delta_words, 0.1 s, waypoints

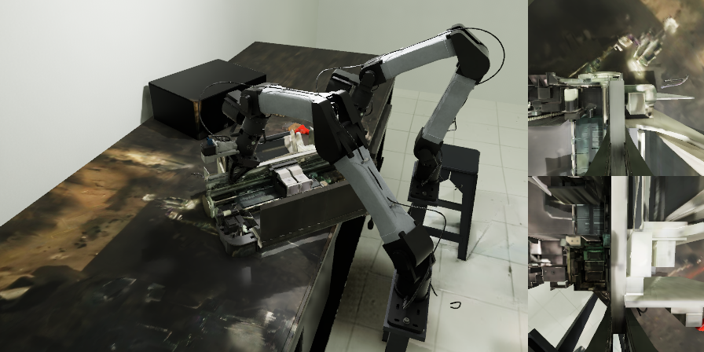R 218 647 1126, -33 93 -17, -45 0 89, 13. L -89 649 977, -39 91 -14, -43 -5 90, 12. Camera 736, 0 55 84, 100 0 0

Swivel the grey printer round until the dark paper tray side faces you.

R left 40 up 28 away 18 ccw 4 tipleft 7 close 13 L left 6 up 22 near 34 tipnear 2 ccw 7 tipleft 2 close 12
